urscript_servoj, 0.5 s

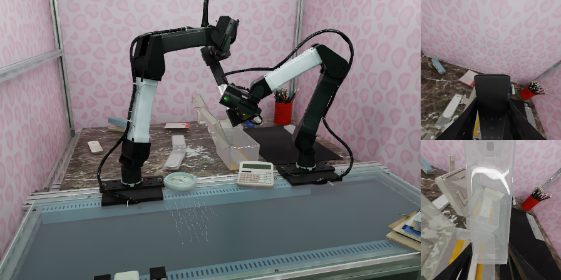R joints 73 72 40 -32 63 40, 216 -113 164, 91 -7 -41, 7 -94 34, 54. L joints -61 104 110 -37 -56 -46, 351 -37 379, 95 -2 -30, 8 -94 32, 45. Camera -1050 275 520, 92 -20 -32, -21 -98 0
servoj([1.2682, 1.2621, 0.7026, -0.5621, 1.1066, 0.6898]) # right
rq_move(104) # right
servoj([-1.0595, 1.8173, 1.9180, -0.6498, -0.9723, -0.8091]) # left
rq_move(130) # left

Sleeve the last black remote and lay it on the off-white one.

servoj([1.2682, 1.2618, 0.7026, -0.5521, 1.1048, 0.6849]) # right
rq_move(218) # right
servoj([-1.0563, 1.8062, 1.9460, -0.7961, -0.8989, -0.8800]) # left
rq_move(255) # left
